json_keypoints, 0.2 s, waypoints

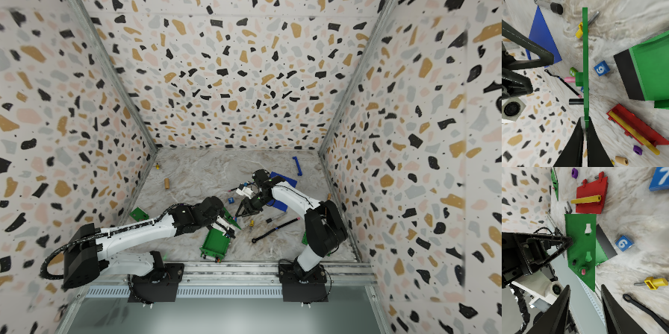R 204 -33 140, -29 72 -63, 36 -53 -77, 42. L 217 49 129, 54 -35 -77, -51 59 -63, 7. Camera -133 -52 872, 64 -3 -76, 0 -100 4
{"right": {"points": [239.2, -118.8, 215.7, 193.2, -16.4, 163.3, 215.3, -49.4, 115.9]}, "left": {"points": [152.9, 91.7, 220.8, 210.5, 57.2, 120.4, 224.0, 41.6, 137.1]}}

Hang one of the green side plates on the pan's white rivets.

{"right": {"points": [239.7, -121.8, 221.1, 194.1, -18.7, 169.5, 216.1, -51.9, 121.4]}, "left": {"points": [152.6, 92.1, 222.1, 212.2, 55.3, 124.1, 222.3, 43.6, 136.7]}}
